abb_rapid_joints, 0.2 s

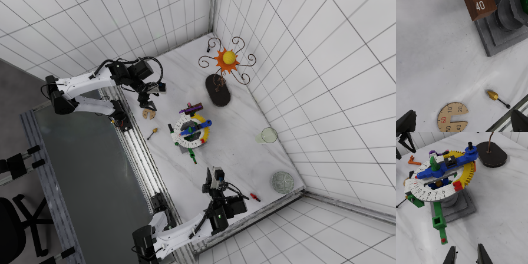R joints -8 89 75 -61 -58 -61, 329 -210 214, 24 82 -51, 90 -38 -19, 23. L joints 1 68 54 -61 28 21, 233 231 142, 23 -45 -86, -45 -83 32, 98. Camera 297 -149 976, 8 16 -98, 89 -45 0
T_ROB_R: MoveAbsJ [-8.3,89.2,75.3,-60.8,-58.3,-61.0], vmax, fine, tool0;
T_ROB_R: g_MoveTo 22.8;
T_ROB_L: MoveAbsJ [1.3,67.9,53.9,-61.3,27.5,21.3], vmax, fine, tool0;
T_ROB_L: g_MoveTo 98.0;

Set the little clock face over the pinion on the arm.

T_ROB_R: MoveAbsJ [-10.8,91.9,76.6,-67.8,-59.3,-66.1], vmax, fine, tool0;
T_ROB_L: MoveAbsJ [-2.3,64.8,51.3,-62.8,18.8,10.0], vmax, fine, tool0;
T_ROB_L: g_MoveTo 97.7;
